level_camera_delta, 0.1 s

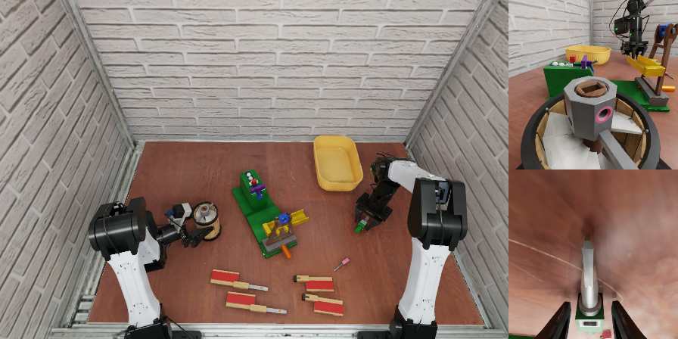R 371 882 491, -20 96 -21, 73 0 -69, 42. L -153 824 469, 88 7 47, 48 0 -88, 71. Camera 901, 0 77 63, 100 0 0

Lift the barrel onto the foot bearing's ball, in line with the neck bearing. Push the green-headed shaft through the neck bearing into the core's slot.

R497496499511500490502 L500500500500500500458
